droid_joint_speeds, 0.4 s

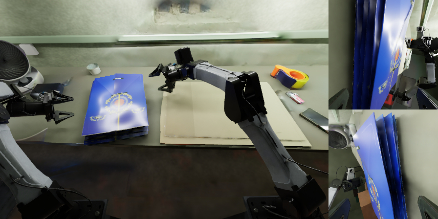R joints 26 155 140 -24 -48 58, 537 69 102, 15 89 -43, -5 -43 -90, 91. L joints 39 132 100 -84 63 29, 382 445 105, 40 -82 -41, 17 -37 91, 89. Camera -50 10 554, 66 3 -75, -1 -100 -5

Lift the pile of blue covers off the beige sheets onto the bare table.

[0.00, -0.01, -0.01, 0.00, 0.00, 0.00, 0.00, 0.00, 0.00, 0.00, 0.00, 0.00, 0.00, 0.03]
